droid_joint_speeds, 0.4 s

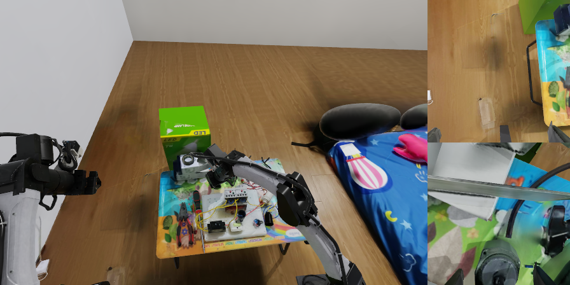R joints 41 143 126 -51 6 13, 441 -4 42, 34 18 -92, 45 -89 -1, 58. L joints 11 77 99 -84 7 12, 277 409 315, 48 -1 -88, -3 -100 0, 92. Camera -106 27 887, 67 -3 -74, -6 -100 -2

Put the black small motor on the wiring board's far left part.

[0.00, 0.00, -0.06, 0.06, 0.00, 0.00, 0.37, 0.00, 0.00, 0.00, 0.00, 0.00, 0.00, 0.00]
